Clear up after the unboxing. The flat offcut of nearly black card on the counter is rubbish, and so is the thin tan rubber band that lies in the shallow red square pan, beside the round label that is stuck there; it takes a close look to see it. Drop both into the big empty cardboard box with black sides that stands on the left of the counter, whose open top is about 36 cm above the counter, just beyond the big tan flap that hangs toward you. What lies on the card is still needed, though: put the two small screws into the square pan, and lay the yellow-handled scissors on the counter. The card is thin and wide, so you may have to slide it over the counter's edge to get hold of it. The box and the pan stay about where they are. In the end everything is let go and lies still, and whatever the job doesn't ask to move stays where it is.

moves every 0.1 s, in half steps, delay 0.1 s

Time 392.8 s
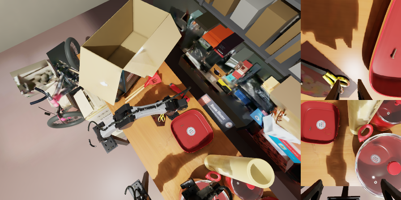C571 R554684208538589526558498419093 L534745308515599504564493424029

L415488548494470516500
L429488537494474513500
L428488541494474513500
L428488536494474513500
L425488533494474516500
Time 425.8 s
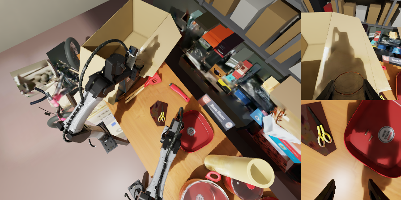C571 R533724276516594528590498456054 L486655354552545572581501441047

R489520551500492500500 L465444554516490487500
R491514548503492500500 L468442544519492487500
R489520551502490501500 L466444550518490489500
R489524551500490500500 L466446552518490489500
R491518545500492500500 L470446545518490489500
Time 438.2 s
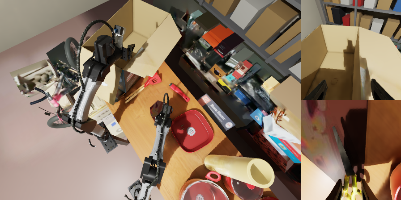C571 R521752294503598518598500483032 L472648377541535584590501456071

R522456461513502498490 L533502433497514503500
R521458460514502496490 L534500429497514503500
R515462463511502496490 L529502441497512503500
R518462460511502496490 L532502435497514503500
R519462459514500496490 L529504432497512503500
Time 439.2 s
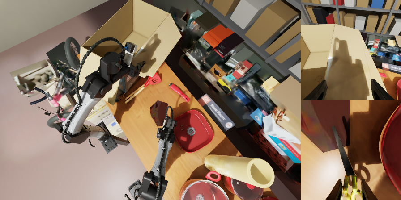C571 R525750275503598519598500483032 L487648352557535574579501439071

R516470453511500496490 L526504435496510505500
R512474458508500496490 L520508446496508505500
R515476455508500496490 L523506439496510505500
R515478455511500496490 L523508436496508505500
R512482458508502496490 L517508449496506505500
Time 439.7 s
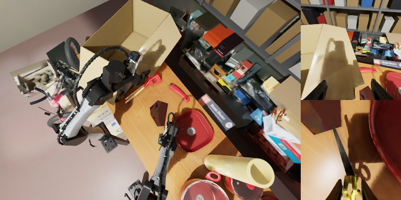C571 R526750267503598520598500483032 L494647341563536569573501432071

R513496469508502496490 L522508440496508505500
R510512485508500496490 L523508439498508506500
R508514488508500496490 L516510450498506506500
R508510494507500498490 L522510443498510506500
R510506503510502498490 L522512440498512506500
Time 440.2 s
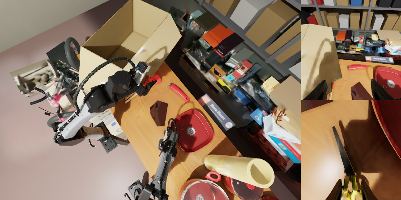C571 R527754260503598519598500483032 L501647328570537562566501425071

R510502503510502498490 L516512453498508506500
R507508498506502500490 L522520443497516510522
R505508497 L524526441495520512522
R505506497 L517524452495518512512
R505512494 L523534448494526516500
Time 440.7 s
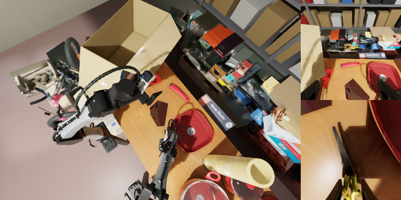C571 R528755261504597523599500483032 L506648318575539554558501419092

R504516493 L528546448492534522500
R504512493500502500521 L535560443491544526500
R504506493500502500521 L541568440490552531500
R505500494501502498519 L538574440487550531500
R504498493 L533578439483546530500
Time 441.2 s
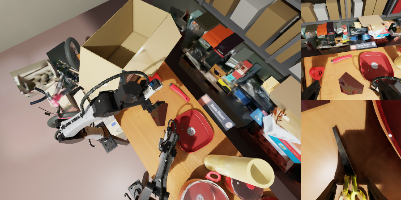C571 R528757261504597523599500483051 L512657310579550536541501409092

R504498493 L523584448478524526500
R503498490 L515588458472502524500
R503478490 L510596467469484524500
R503456490 L505598478466470524500
R503428487 L502596491466462524500
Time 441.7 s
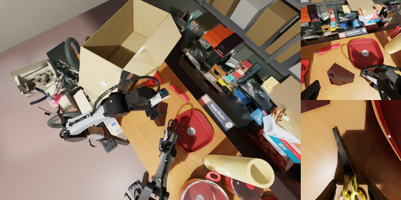C571 R527757261504597523599500483052 L516671302574564521533492406092

R506398490503504500500 L498594496469458524500
R508402491504506498500 L497572497476466519500
R508402472504510498500 L495572496479466519500
R505412451500516500500 L495574496478464520500
R503426450499516502500 L495568496482470519500
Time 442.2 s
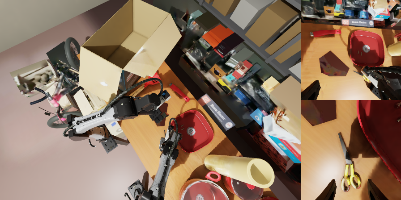C571 R528744261505597524598499482052 L517685301563574523553481417092

R508424444501522498500 L495578496478466520500
R509426437503528497500 L494586495475462523500
R512428424503534497500 L494594492471458525500
R512432418503536497500 L492602491470456527500
R511444413498536499500 L489602491470454529500
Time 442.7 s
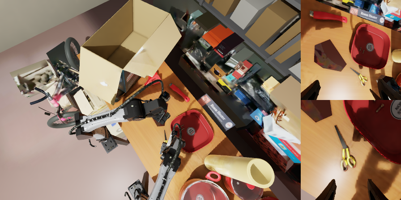C571 R530731253508596526596500471052 L518698300551583523571475434092

R508452410496536499500 L488600490470454529500
R505456410496534499500 L489598488471454528500
R505454410496534499500 L488596487470454527500
R504454409498536499500 L485596484470456527500
R505454410498536499500 L484598481468456528500
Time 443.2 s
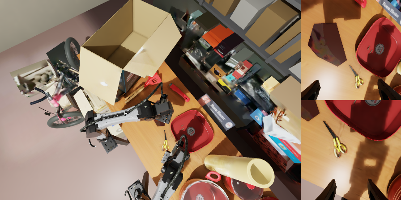C571 R533721240514596526589499454052 L519714299535592519588474461092

R505452410498536499500 L483600480465456528500
R504452412498534499500 L483600480464456530500
R504448415498534499500 L481600479464456530500
R506440419501534496500 L481598479464456530500
R505440423501532496500 L482590484467458527500
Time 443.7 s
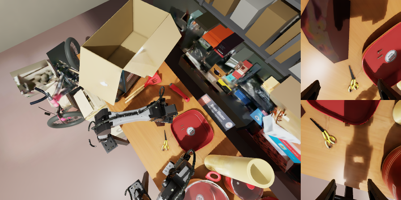C571 R535714226519596523579499438052 L520731296521598507597480489092

R503448429501528496500 L482580487472464524500
R499458436500526497500 L485568487476470522500
R495472454500518497500 L482548487483480517500
R494474464500516497500 L482542490487486515500
R496476468500514494500 L482538493491492513500
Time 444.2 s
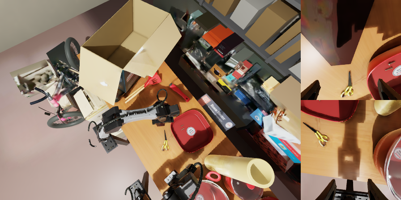C571 R536707217522595521570499428052 L521742295514599497599487510092

R499472467500514494500 L483542496493494515500
R499474467501514493500 L481546494493496518500
R499474470502514494500 L478544495493496518500
R499476470502512494500 L478540495494498516500
R499474470501512496500 L478538495494498516500
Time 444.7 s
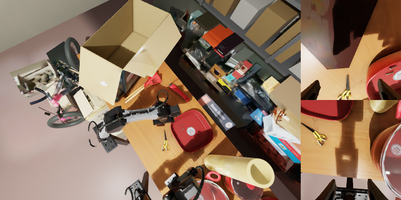C571 R537705214523595519567499426052 L523746295514599496598487513092

R498474475501512496500 L478538495494498516500
R497478479501508496500 L475534495494498516500
R494484482501508496500 L474528494494498516500
R496486483501506496500 L473524495496498515500
R495486485501506496500 L473522495496498515500
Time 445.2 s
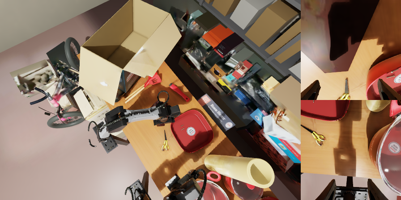C571 R537704212523595519565499424052 L523749295514599496598487513092

R495486485501506496500 L471522494494498516500
R495486485501506496500 L471520494494498516500
R496486486502506494500 L471520494494498516500
R496486486502506494500 L471520494494500516500
R496486486502506494500 L471520494494500516500
R496486486502506494500 L473520495496500515500
R496486486501506496500 L471520494496500515500
R498488487501506496500 L471520494496500515500
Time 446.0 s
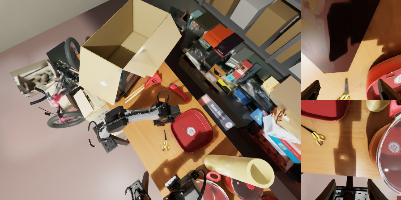C571 R537703212524595519565499424052 L523749295514599496598487514092

R498494490 L471518494494500516500
R501496493 L473516495494500516500
R501496493 L473516495496500515500
R501496493 L473516495496500515500
R501496493 L473516495496500515500
R501496493 L473516495496500515500
R500496494 L473516495496500515500
R500496497 L473516495496500515500
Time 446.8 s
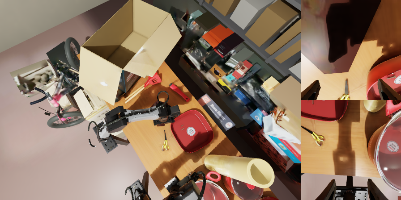C571 R536702211526595519563499423052 L523749295514599495598487514092

L473516495496500515500
L478514495497500513500
L484510494498500509500
L490504497498500506500
L493502496
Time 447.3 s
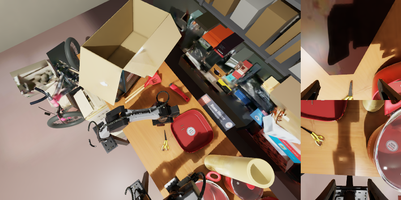C571 R536702211526595519563498422052 L521751294509599494599492515092

L493502496
L494502498
L494502498
L496502499
hold
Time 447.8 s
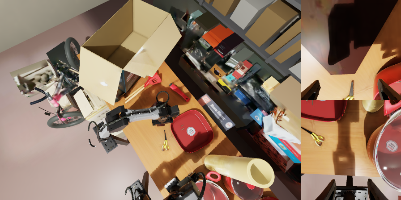C571 R536702211526595519563498422052 L520751294508599494599493515092

hold
L491518498499500507500
L485532496497498513500
L483540496497498516500
L481542494497498516500
L483536496497498513500
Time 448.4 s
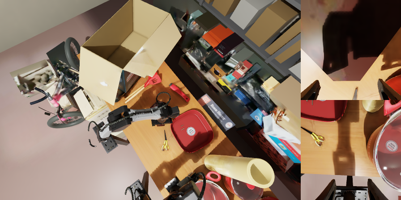C571 R536702211526595519563498422052 L518756294502600492599499515092

L481532494497498513500
L478532495497498513500
L477534493497498513500
L472540492497498516500
L472540492497498516500
L468544491496498517500
L467548490496498520500
L462554489496498520500
L459558489496498523500
L458560488496500523500
L458560488496500523500
L459560489496500523500
L459560489496500523500
L459560489496500523500
L458560488496500523500
L458560488496500523500
L458560488496500523500
L458560488496500523500
L458560488496500523495
L458560488496500523495
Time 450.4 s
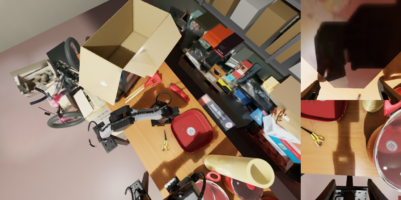C571 R536702211526595519563498422052 L517758293500600491599502515091

L457560489495500525492
L455558488495500525492
L452558488495500525492
L449558486495500527492
L448558487495500527492
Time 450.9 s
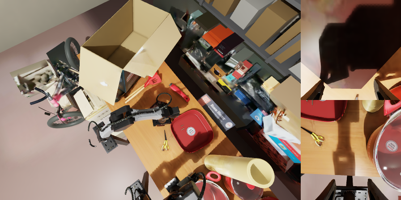C571 R536702211526595519563498422052 L519759293501600491599500515078

L448558487495500527492
L448556487495500527492
L449556489495500527492
L449556489495500527492
L448556487495500527495
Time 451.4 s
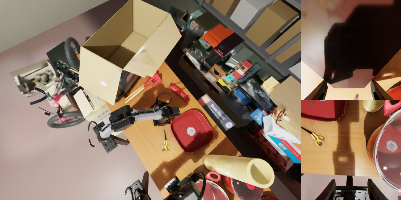C571 R536702211526595519563498422052 L519759293501600490599500515070

L448556487495500527495
L448556487495500527506
L449556489495500527500
L448556487495500527500
L448556487495500527500
